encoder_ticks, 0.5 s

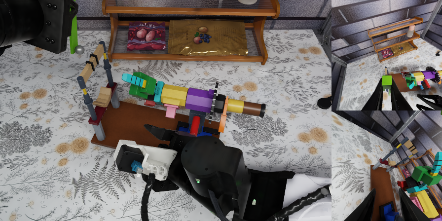R joints 66 79 31 29 21 -36, 219 32 152, 69 65 -32, 66 -37 65, 50. L joints -37 69 84 -45 -18 -2, 310 137 373, 85 -25 -46, -34 -93 -12, 17. Camera -30 4 590, 59 -2 -81, -2 -100 1
2797,2951,2401,2377,2286,1633,50,1631,2830,3009,1537,1848,2022,17

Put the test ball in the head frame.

2797,2951,2401,2377,2286,1633,49,1622,2825,2940,1678,1830,2008,0
